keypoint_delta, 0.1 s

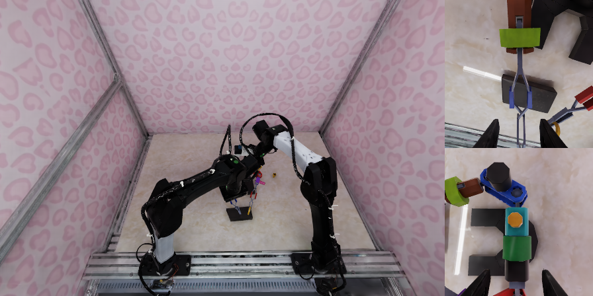R 108 735 533, -50 87 -2, -6 -1 100, 50. L 38 740 364, 2 100 7, 93 -4 36, 42. Camera 872, -1 75 66, 100 1 0

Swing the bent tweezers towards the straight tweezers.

R501500499501501495501502504 L500500505499499497508500499
